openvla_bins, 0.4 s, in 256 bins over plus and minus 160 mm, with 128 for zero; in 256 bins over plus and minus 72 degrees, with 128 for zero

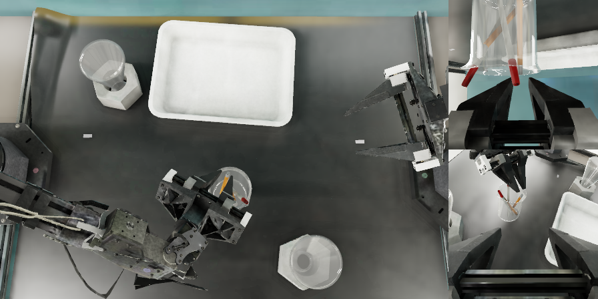R 202 -27 612, -89 28 35, -29 -96 3, 55. L -3 54 713, 39 -48 79, -87 -48 13, 17. Camera 813, -1 -26 -96

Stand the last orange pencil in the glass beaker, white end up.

128 128 128 128 128 128 208 128 130 115 128 129 129 71
